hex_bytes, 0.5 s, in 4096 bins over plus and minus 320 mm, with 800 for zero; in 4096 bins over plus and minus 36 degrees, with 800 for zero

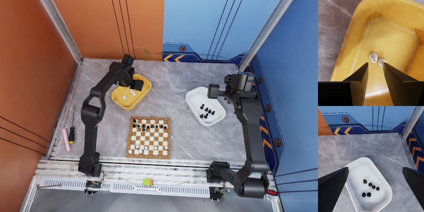R 318 654 445, 6 65 76, 100 1 -8, 86. L -166 864 598, 8 97 25, 95 0 -30, 23. Camera 940, 1 88 47, 100 -1 0

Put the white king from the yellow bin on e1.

80080080080080080000080280485F8018027FEB5B
